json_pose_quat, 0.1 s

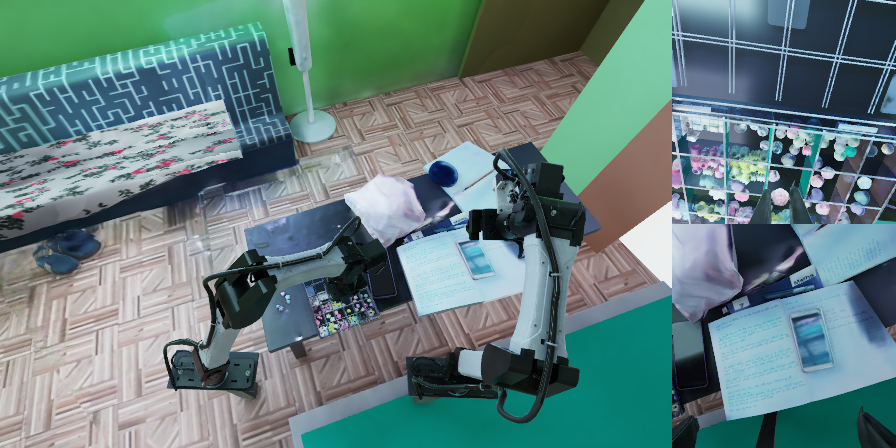R 277 -349 310, 47 1 -88, 2 -100 0, 92. L 208 -22 45, 0 3 -100, 48 -87 -2, 9. Camera -142 -20 993, 52 2 -85, 3 -100 -1
{"right": {"position": [0.277, -0.349, 0.310], "rotation": [0.003, -0.970, -0.009, -0.242], "gripper": 0.092}, "left": {"position": [0.208, -0.022, 0.045], "rotation": [0.013, -0.968, -0.250, -0.001], "gripper": 0.009}}

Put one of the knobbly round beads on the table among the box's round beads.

{"right": {"position": [0.278, -0.349, 0.311], "rotation": [0.003, -0.970, -0.010, -0.243]}, "left": {"position": [0.200, -0.029, 0.044], "rotation": [0.007, -0.969, -0.246, 0.003], "gripper": 0.003}}
